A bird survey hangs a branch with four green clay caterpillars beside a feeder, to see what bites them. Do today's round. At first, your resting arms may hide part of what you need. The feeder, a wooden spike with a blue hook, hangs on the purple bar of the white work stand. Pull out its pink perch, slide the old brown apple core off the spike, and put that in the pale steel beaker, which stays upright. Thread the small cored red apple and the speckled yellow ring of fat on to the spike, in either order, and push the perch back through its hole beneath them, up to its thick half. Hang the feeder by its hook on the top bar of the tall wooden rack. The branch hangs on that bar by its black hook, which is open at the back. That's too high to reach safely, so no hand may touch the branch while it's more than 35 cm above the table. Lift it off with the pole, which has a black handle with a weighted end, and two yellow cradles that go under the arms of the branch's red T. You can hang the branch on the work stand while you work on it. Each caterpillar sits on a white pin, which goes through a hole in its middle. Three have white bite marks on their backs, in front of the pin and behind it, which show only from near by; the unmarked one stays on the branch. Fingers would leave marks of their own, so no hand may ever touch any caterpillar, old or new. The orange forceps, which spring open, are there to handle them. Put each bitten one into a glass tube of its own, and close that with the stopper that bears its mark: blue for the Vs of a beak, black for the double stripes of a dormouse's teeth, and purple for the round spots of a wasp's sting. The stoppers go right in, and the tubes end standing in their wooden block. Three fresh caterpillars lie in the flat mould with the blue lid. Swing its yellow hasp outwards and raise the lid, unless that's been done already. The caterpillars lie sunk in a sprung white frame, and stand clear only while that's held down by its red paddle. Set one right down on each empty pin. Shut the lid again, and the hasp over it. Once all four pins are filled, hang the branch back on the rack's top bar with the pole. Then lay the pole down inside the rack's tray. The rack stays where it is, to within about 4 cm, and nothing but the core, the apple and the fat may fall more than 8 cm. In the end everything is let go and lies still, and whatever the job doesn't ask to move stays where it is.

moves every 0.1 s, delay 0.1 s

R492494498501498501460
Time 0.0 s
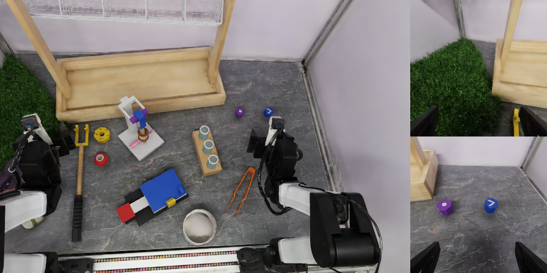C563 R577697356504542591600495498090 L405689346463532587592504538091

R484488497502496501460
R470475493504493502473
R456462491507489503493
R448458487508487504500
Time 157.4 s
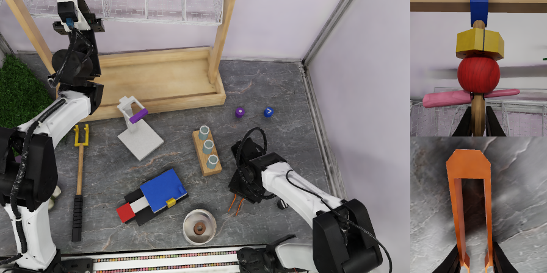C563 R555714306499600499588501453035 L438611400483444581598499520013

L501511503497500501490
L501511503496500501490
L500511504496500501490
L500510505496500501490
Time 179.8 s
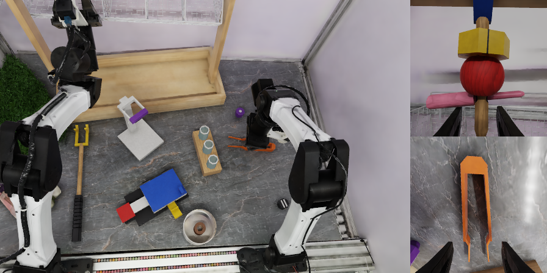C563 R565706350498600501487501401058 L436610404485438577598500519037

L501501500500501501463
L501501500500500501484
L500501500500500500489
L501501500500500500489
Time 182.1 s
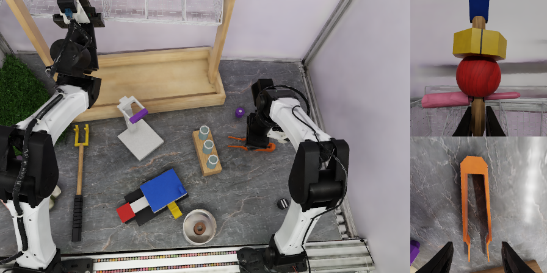C563 R565706350498600501487501401058 L439611405487448584599500516012

L497490494497498498490
L497490494498498498490
L497492493498498498490
L497494493
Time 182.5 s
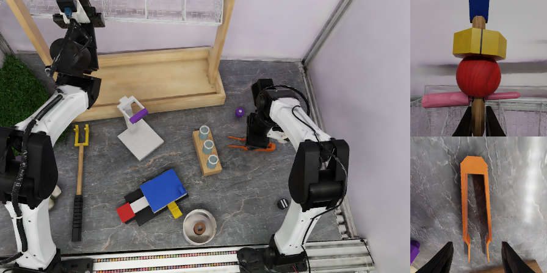C563 R565706350498600501487501401058 L439611405487449585599500515012

L497497493
L497500494
L497499494
L497500494
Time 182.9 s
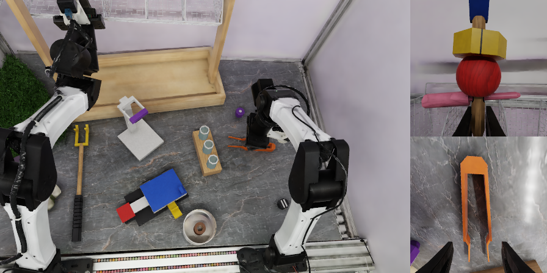C563 R565706350498600501487501401058 L439612404486450586599500516012

L497500494
L497502494
L498502494
L498501495
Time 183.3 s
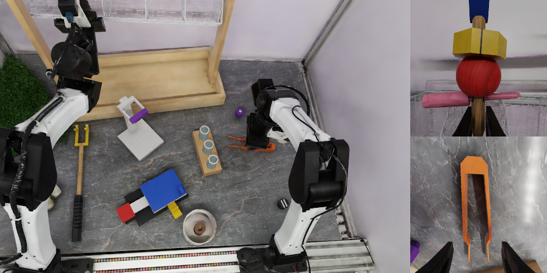C563 R565706350498600501487501401058 L439614404486451586599500516012

L498501495
L498501496
L498501496
L498501496
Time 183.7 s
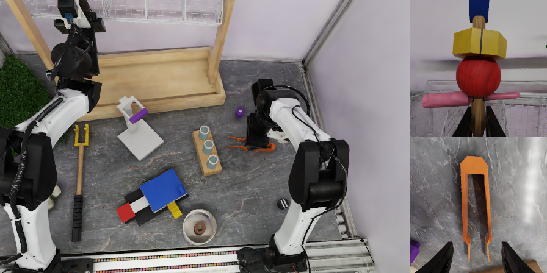C563 R565706350498600501487501401058 L439614404486450585599500516012

L498501496
L498501497
L498501499
L497500499
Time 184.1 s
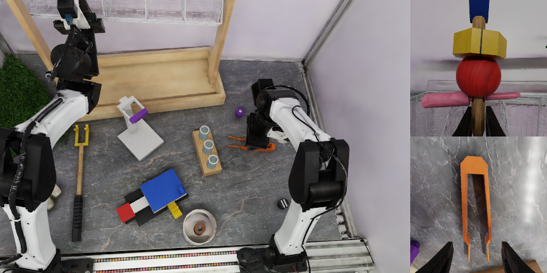C563 R565706350498600501487501401058 L438614403486450585599500516012

L497500499
L497500499
hold
hold
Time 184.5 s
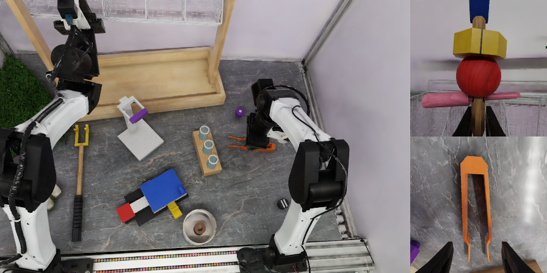C563 R565706350498600501487501401058 L439614403485450585599499517012

hold
hold
L499500500500500500525
L499500500500500500525
L500499501500500500519
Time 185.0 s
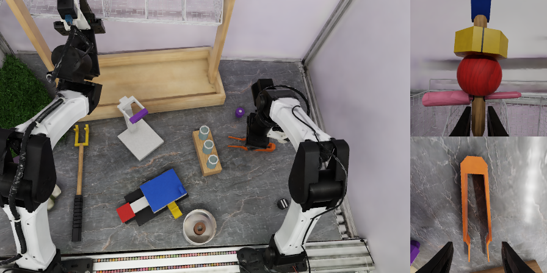C563 R565706350498600501487501401058 L438615403483451585598498518026

L503493500
L504492500502502502500
L504493500502502502500
L505495493499502502500
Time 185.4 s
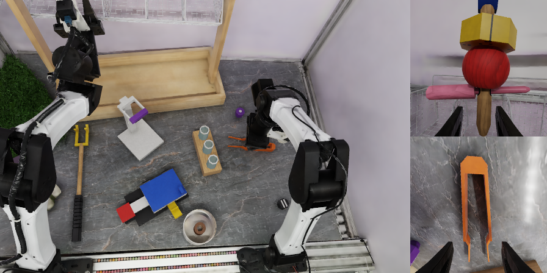C563 R565706350498600501487501401058 L437616403482452586598497519035

L506498486496501501500
L507501475492501500500
L508498466491501499500
L509497458490502499500
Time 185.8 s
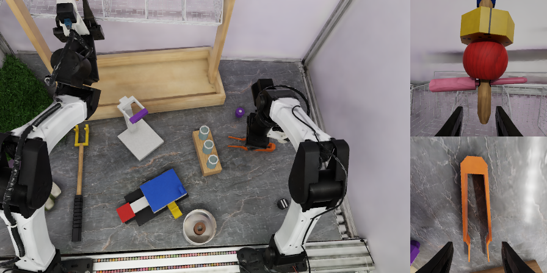C563 R565706350498600501487501401058 L438618398483458589598499519035

L510501454489502498500
L508507458488502498500
L508516461489504499500
L509523463491507501500
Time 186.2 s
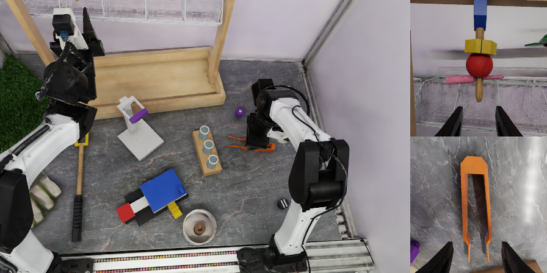C563 R565706350498600501487501401058 L441616385485466593599499516035

L510529463492509502500
L513528463493511502500
L516523461495512502500
L517519460496513502500
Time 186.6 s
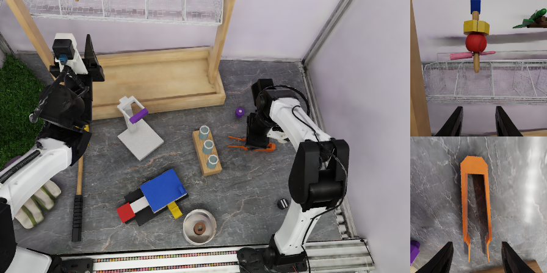C563 R565706350498600501487501401058 L443626372493476597600503507035

L518519460496513502500
L518521460496513502500
L519524461495514503500
L520526462495514503500
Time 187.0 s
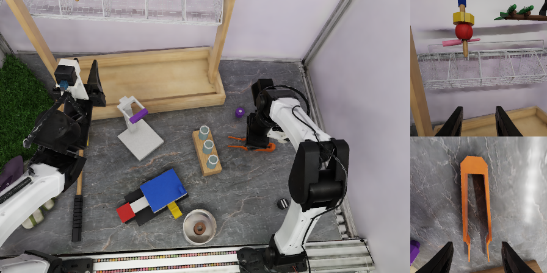C563 R565706350498600501487501401058 L447632361504480598600505497035

L521526463495514503500
L522527463495514502500
L522528464494514503500
L521528464494514503500
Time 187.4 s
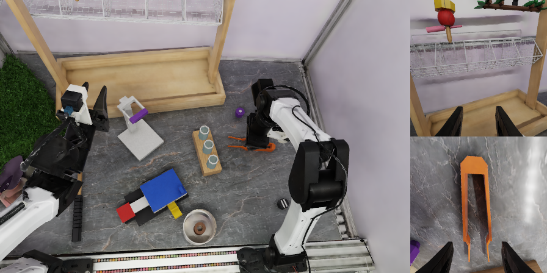C563 R565706350498600501487501401058 L453640350517486598598507484035

L521528464494514503500
L522530464493514503500
L523531465493514503500
L523532466493514503500
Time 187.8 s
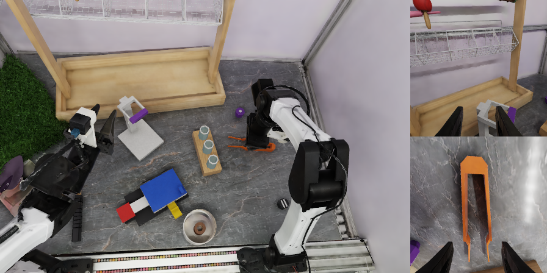C563 R565706350498600501487501401058 L459647339530493595595508470035

L523533466493513503500
L523534466493513503500
L523532467493513503500
L523532468493513503500
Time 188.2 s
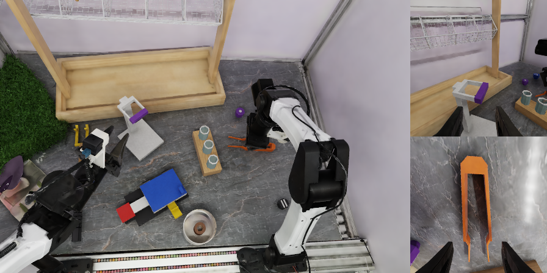C563 R565706350498600501487501401058 L468658328545502589589508455035

L523532469493514503500
L524533469493514503500
L524533470493514503500
L526532470493514502500
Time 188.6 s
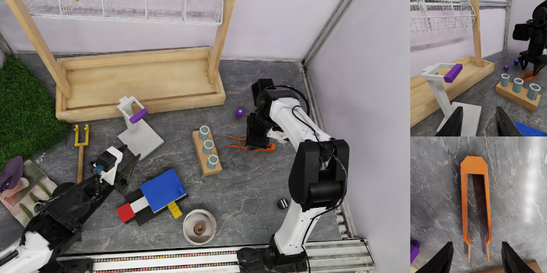C563 R565706350498600501487501401058 L476667319557510581581507442035

L526532471493513502500
L527531473494513502500
L527527474495513501500
L525522478496512500500
